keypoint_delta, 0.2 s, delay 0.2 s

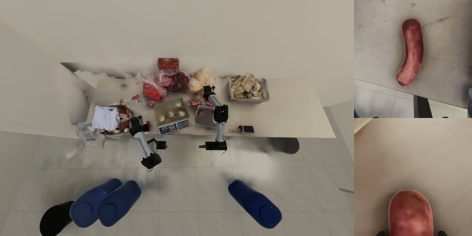R 341 1061 586, 34 83 44, 81 -2 -59, 47. L -330 938 188, -7 96 25, 96 0 26, 54. Camera 1085, -3 96 29, 100 3 0

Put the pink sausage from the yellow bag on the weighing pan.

R502514504506499494485502512 L500500500496500499505500501
